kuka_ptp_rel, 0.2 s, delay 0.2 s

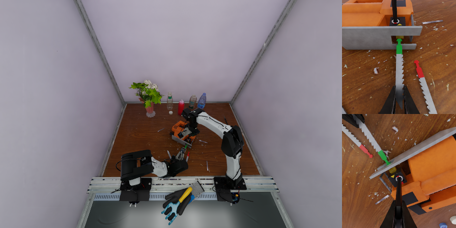R joints 38 117 102 -76 -3 -84, 309 -69 116, -3 1 -100, 86 50 -2, 9. L joints -77 97 28 24 -38 -32, 179 0 35, 72 -40 -56, -49 -87 0, 11. Camera -116 87 895, 63 -1 -78, -1 -100 1

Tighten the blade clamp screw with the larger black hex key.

R: GRIP(0.0)
L: PTP_REL {A1 1.12, A2 0.97, A3 1.02, A4 0.47, A5 0.79, A6 0.91}
L: GRIP(0.0)
